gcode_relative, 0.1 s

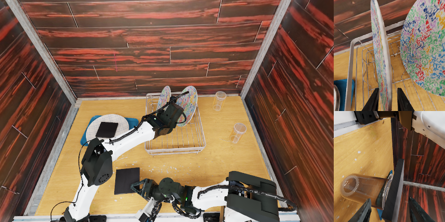R 110 69 127, 24 92 -31, 8 30 95, 55. L 460 -66 185, 83 -3 -56, -20 -95 -25, 26. Camera -110 -69 898, 64 0 -77, -2 -100 -2

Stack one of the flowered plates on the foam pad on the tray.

T1 G91 G1 X0.0 Y0.0 Z0.0 A0.0 B0.0 C0.0 S32.3
T2 G91 G1 X0.2 Y0.1 Z0.4 A0.2 B0.2 C0.0 S0.0
